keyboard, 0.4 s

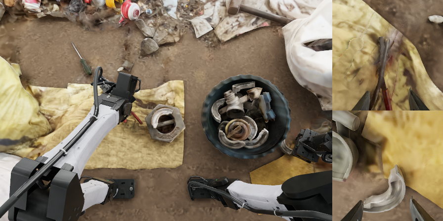R 525 647 17, 17 98 -7, -50 2 -87, 59. L -187 645 211, -33 86 40, 73 -4 68, 49. Camera 710, 2 97 25, 100 -2 0

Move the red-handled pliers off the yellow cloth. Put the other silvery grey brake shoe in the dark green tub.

R> d2 f23 s1 q1 L> a7 f21 w8
